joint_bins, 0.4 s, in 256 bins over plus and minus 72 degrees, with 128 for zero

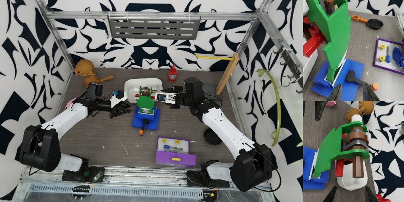R joints 24 73 59 -17 -28 -64, 321 -72 267, 50 74 -46, 74 -9 66, 34. L joints -13 80 51 -22 56 44, 283 95 194, 16 -89 -43, -98 -18 2, 30. Camera -169 -36 925, 56 2 -82, 4 -100 0

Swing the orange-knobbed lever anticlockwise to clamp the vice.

128 128 128 128 128 128 95 95 108 97 149 73 89 86
